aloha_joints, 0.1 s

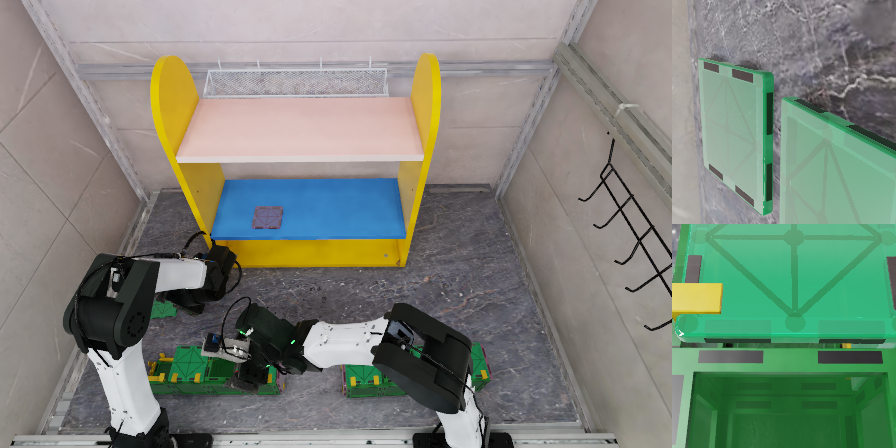R joints 66 113 66 1 -17 -16, 159 175 77, 1 74 -67, 100 -1 0, 81. L joints -12 114 58 -34 -56 -6, 336 374 45, 18 80 -58, 0 -59 -81, 65. Camera -123 -52 888, 64 0 -77, -1 -100 -1
[-0.202, 1.989, 1.013, -0.595, -0.973, -0.103, 0.69, 1.152, 1.977, 1.160, 0.026, -0.302, -0.278, 0.87]

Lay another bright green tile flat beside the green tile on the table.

[-0.248, 1.993, 1.066, -0.745, -0.962, -0.206, 0.69, 1.152, 1.976, 1.159, 0.035, -0.311, -0.281, 0.73]
